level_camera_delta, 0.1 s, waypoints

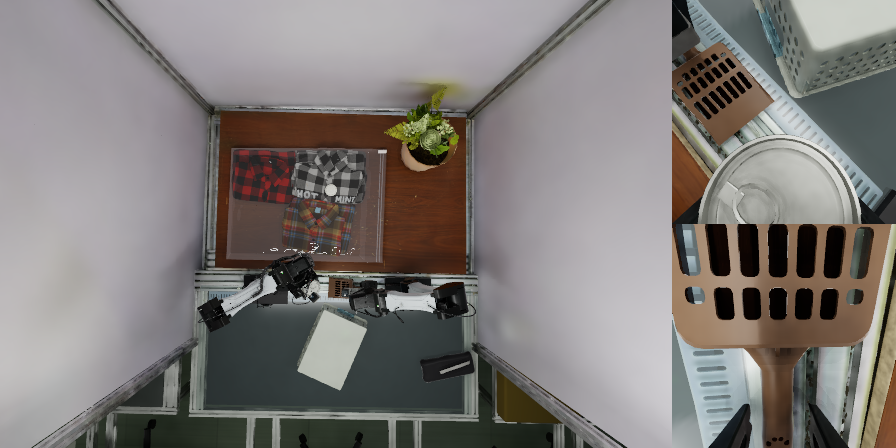R 125 1377 -211, -18 98 3, 2 -3 100, 38. L -103 1308 -188, 42 80 -44, -70 -2 -71, 76. Camera 1387, 0 100 5, 100 0 0

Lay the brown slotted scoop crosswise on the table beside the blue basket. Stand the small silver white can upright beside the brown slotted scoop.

R497502496498499503462 L498507476496511494459
